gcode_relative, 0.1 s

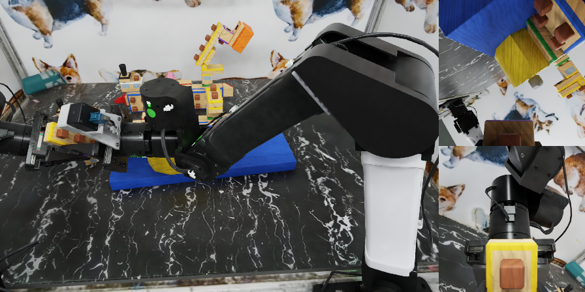R 216 192 199, 12 99 -4, 83 -7 55, 31. L 263 207 131, 24 -86 -46, 83 -6 55, 31. Camera -158 -35 505, 74 -4 -67, -6 -100 0

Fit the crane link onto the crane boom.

T1 G91 G1 X0.0 Y0.0 Z0.0 A0.0 B0.0 C0.0 S0.0
T2 G91 G1 X0.3 Y2.6 Z-1.1 A0.3 B0.1 C0.0 S0.0
